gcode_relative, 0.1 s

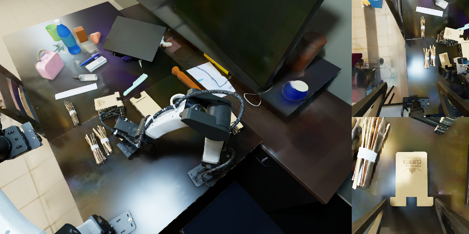R 277 -1 19, 46 14 -88, 27 -96 -1, 94. L 273 278 303, 47 0 -89, 3 -100 2, 94. Camera -111 23 767, 45 -29 -85, -53 -85 1

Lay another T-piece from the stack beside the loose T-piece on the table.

T1 G91 G1 X-0.1 Y-1.8 Z17.2 A-0.5 B0.4 C0.8 S94.0
